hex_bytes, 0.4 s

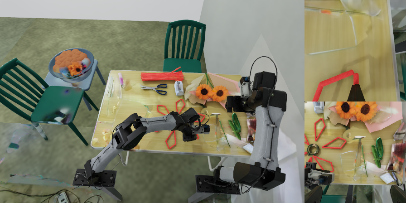R 378 668 438, 1 89 46, 100 0 -4, 92. L 235 944 408, 55 83 -7, -7 -4 -100, 2. Camera 985, 0 82 57, 100 1 0

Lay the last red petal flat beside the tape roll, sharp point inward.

8008008008008008000007A781987A7AB7F887BFFF
